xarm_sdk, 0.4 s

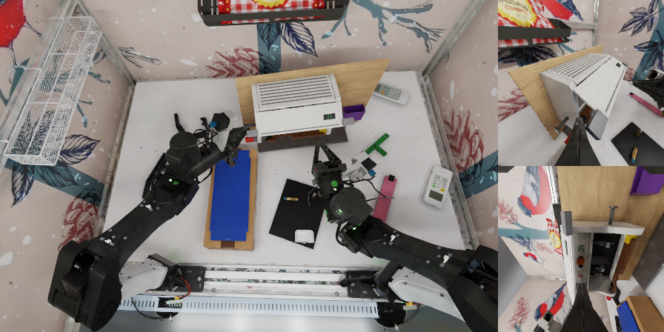R 323 -117 228, 98 18 6, 6 1 -100, 0. L 360 73 245, 67 -73 -15, -74 -67 -1, 0. Camera 0 5 853, 39 8 -92, 3 -100 -8
right.set_servo_cartesian([323.1, -117.4, 228.4, -86.8, 0.0, -79.8])
right.set_gripper_position(0)
left.set_servo_cartesian([360.1, 73.4, 245.0, -175.9, -81.6, -51.9])
left.set_gripper_position(0)

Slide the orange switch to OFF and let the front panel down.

right.set_servo_cartesian([334.5, -116.4, 231.2, -85.1, 0.0, -79.6])
left.set_servo_cartesian([350.3, 64.1, 234.9, -184.5, -80.0, -46.9])
